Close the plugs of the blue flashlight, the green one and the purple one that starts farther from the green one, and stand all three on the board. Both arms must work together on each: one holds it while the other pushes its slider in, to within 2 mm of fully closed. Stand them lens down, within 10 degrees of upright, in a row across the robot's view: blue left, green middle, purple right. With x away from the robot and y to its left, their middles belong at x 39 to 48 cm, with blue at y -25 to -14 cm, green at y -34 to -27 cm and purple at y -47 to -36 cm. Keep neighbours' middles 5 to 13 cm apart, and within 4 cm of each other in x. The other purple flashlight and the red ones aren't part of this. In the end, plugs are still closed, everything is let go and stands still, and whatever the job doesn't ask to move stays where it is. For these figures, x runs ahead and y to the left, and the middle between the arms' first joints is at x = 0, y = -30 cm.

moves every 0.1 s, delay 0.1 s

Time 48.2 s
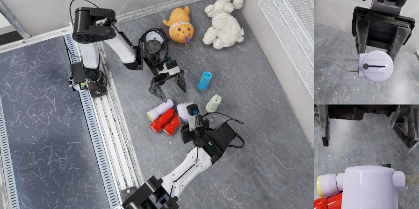C572 R520726311461551577591506542037 L516723329552505414419472449093

R500489501505498503490 L496482500501501490500
R500490502505498503490 L496482500501501490500
R500490502504498503490 L496482500501501490500
R500490502504499503490 L496482500501501490500
R500490502504499503490 L496482500500501490500
R500490502504499503490 L497484500500501491500
R500490501504498503490 L498490500500501494500
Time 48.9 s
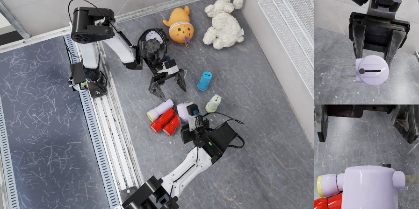C572 R520726311461551577590506542037 L516720329551503414417476450093

R500490501504498503490 L499494500500500497500
R500491501504499503490 L499495501
R500494501503499502490 L499495501
R499495501503499502490 L499495501
R499495500503499502490 L499495501
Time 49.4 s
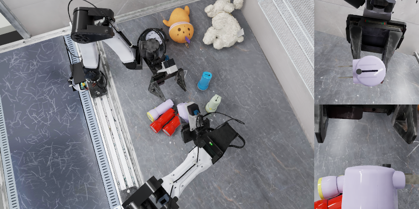C572 R520725312460550577590506543037 L515719329551502414416477450093

R499495500503499503490 L500495501
R499495500502499503490 L500496501
R499495500502499503490 L500496501
R499495500502499502490 L500497501
R500495501503499502490 L500497501
R500497501502499501490 L510497498499495498500
R500499500500500501490 L519498495498490498500
L526496484497489499500
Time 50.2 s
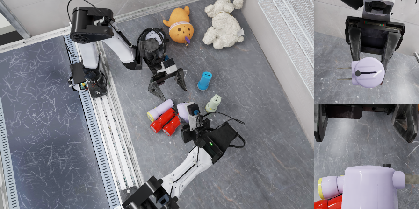C572 R520725312460550577590506543037 L515718328551501414416478450093

L532496478496489501500
L531493476497492501500
L529492479498493502500
L520495485499495502500
L512500488499497503500
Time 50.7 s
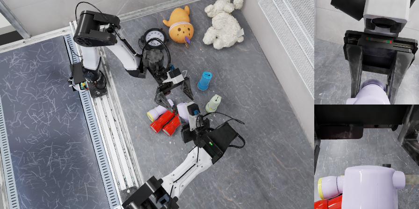C572 R520725312460550577590506543037 L522716318555499416418479446093

L509504494499497504460
L508505497499497504460
L509504500499497503460
R501499501 L507503499499499502460
R501498501 L506503499500499502460
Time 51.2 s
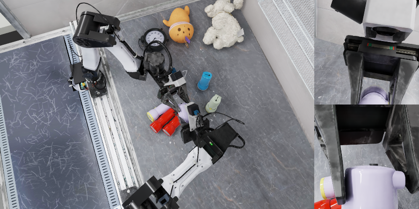C572 R520725311460550577590507542037 L523716316556499417419478445042

R500498501 L507503501500498502463
R500497501 L507503501500498502463
R500497502 L507503501500498502463
R500498502502499499526 L507503501
R500497502502499499526 L507503501
R500497501502499499523 L507503501
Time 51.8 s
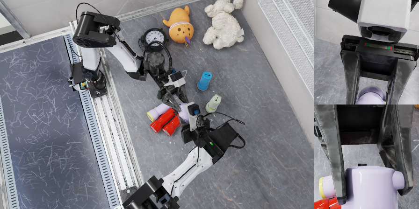C572 R520725311460550577590507542050 L523716315556499417419477446038

L507501501
L507499501
L506498501
R503496493501500499514 L504497500
R507491486501500499514 L502497500
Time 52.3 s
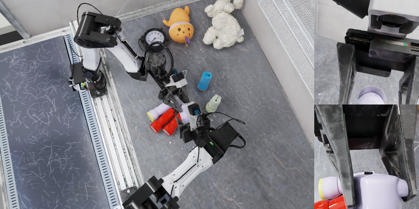C572 R520725312460549577590506543065 L524717316557501418420476445038

R511485475499504500507 L502498500501499501490
R512480468498506500500 L502498500504499503490
R506480465496508500500 L502497500510497506490
R501479466497508499500 L501493500514496508490
R497482469496507499500 L500491500518495509490
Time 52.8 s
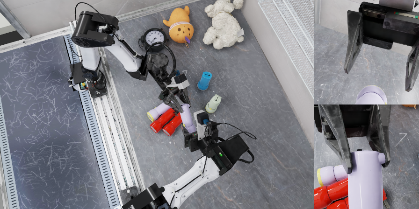C572 R527720302467550580593506535075 L525719316558509419423474442038

R496490471495507500500 L500498500520495512490
R495498474494507501500 L508509501522494516490
R494502476493506501500 L514514502522493518490
R493503478493506501500 L524515502523493518490
R493503479493506500500 L530516501523494518490
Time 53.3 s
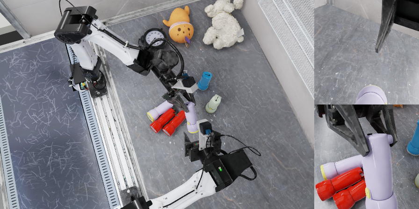C572 R528714294475551582596505527075 L530714315562533428431480431038

R492505481494506500500 L535522498523494519490
R492505483494506501500 L534526496523494520490
R493506487495505501500 L519523498517496515490
R495506488495505501500 L518521497516496514490
R495506488494505502500 L521520496517496514490
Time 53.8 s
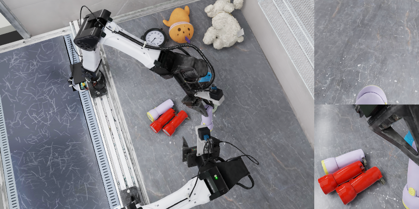C572 R527713290479553582598504522075 L546718312558559444439486422038

R496506490495504501500 L522514494514497511490
R495505490495504501500 L520521493514497511490
R495506489495504501500 L516530494514496512490
R495505489495505501500 L522532491514496512490
R495506489495505502500 L517535492514497511490
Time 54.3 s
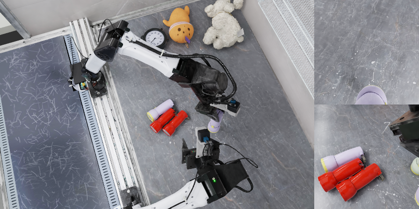C572 R527713288482554582598504519075 L558724308552574458444493417038

R494506489495505502500 L509533496512497510490
R495506490495505502500 L503528499510497509490
R495506490495505502500 L502522500508498507490
R495506492495504501500 L503515499506498505490
R496507491495505501500 L500513499504499504490
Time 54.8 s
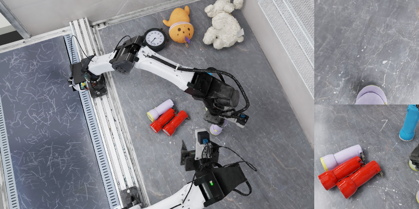C572 R526712286485555582599505515075 L563736306546584470447498415038

R496507491495505501500 L498512499503499503490
R496506491495505501500 L497512499
R497505491495505501500 L498513498
R497506492495505501500 L498514499
R497507492496504501500 L498516499
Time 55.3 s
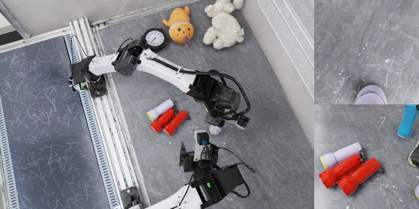C572 R526712285487556582599505512075 L564738306545585472448500415038

R497507493496503501500 L497519499
R498507494496503500500 L496518499
R497506495496503500500 L494519500501500504490
R497506495496502500500 L493519501501500505490
R497506495497502500500 L493519501502500505490
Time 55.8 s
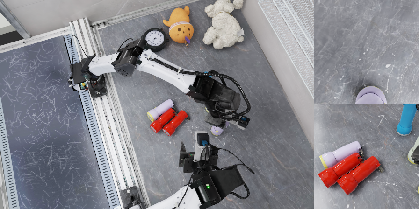C572 R526712284488557581599506511075 L565738305547583471448500415038

R497506495497502500500 L492519502502500505490
R497506495497502500500 L493519502502500505490
R497506496497502500500 L492519502502500505490
R497506496497502500500 L492519502502500505490
R497506495497502500500 L492519502502500505490
R497506495497502500500 L492519502502500505490
R497506495497502500500 L492519502502500505490
R497506496497502500500 L492518502502500506490
R497505496497502500500 L491518502502500506490
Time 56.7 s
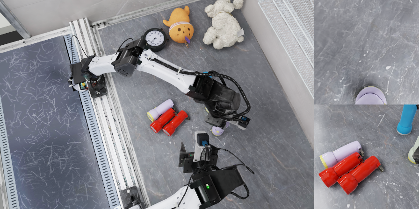C572 R526712284488557581599506511075 L565738305548583471448500415038

R497505496497502500500 L491518502502500506490
R497505495497502500500 L491518502502500506490
R498505495497502500500 L491518502502500506490
R498505496497502500500 L491518502502500506490
R498505496497502499500 L491518502502500506490
R498505496497502499500 L491518502502500506490
R498505496497502500500 L491518502502500506490
R497505495497502500500 L491518502502500506490
R497505495497502500500 L491518502502500506490
R497505496497502500500 L491518503502500506490
R498505496497502499500 L491518503502500506490
R498505496497502500500 L491518502502500506490
R498505496497502500500 L493512502502500505490
R497505496497502500500 L496507502501500504490
R498505496497502499500 L496507501501500504529
R498505496497502499500 L496507501501500504529
R497505496497502499500 L496507502502500504526
R497505495497502500500
R497506495497501500500 L503492499
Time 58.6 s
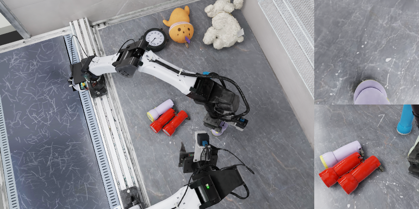C572 R526712284488557581599506510075 L563742306543586473448499415065

R497506496497501500500 L505489498499500497500
R498506496497502500500 L506488498498500497500
R498505496497502500500 L503479499498500497500
R498506496497501500500 L501471501498500497500
R498506496497501500500 L492452506498500496500
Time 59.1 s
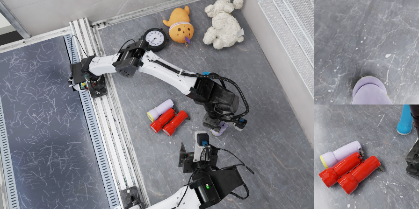C572 R526712284488557581599506510075 L562743306541587473448499415065

R498506496497501499500 L484432510498499495500
R498506496497502500500 L470417517498499494500
R498505496497502500500 L476424514497499492500
R498505496497502500500 L468428517497500493500
R498506496497501499500 L464443518498500495500
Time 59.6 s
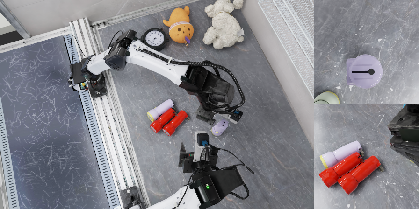C572 R526712284488557581599506510075 L554727310542587473448499415065

R498506496497501499500 L456453522
R498505496497501499500 L464457518498500497500
R498505496497502500500 L475459514498500495500
R498505496497502500500 L488468508498500495500
R498506496497501500500 L494479505498500496500
